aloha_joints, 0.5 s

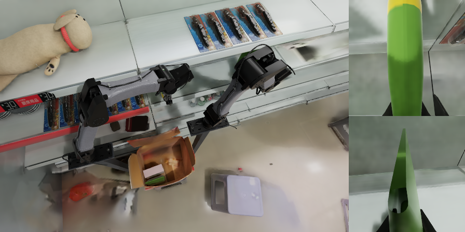R joints -77 103 43 22 -66 -35, 237 -619 118, 97 -10 -23, -11 -99 -2, 28. L joints -75 125 110 -58 -46 114, 245 -131 157, 76 -1 -66, 3 100 2, 17. Camera -233 -52 816, 37 -10 -92, -27 -96 0
[-1.308, 2.173, 1.922, -1.011, -0.804, 1.989, 0.19, -1.343, 1.792, 0.747, 0.385, -1.159, -0.616, 0.31]

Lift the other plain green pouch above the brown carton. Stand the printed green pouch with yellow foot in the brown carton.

[-1.366, 2.161, 1.957, -1.122, -0.830, 1.901, 0.00, -1.419, 1.741, 0.759, 0.218, -1.233, -0.728, 0.00]
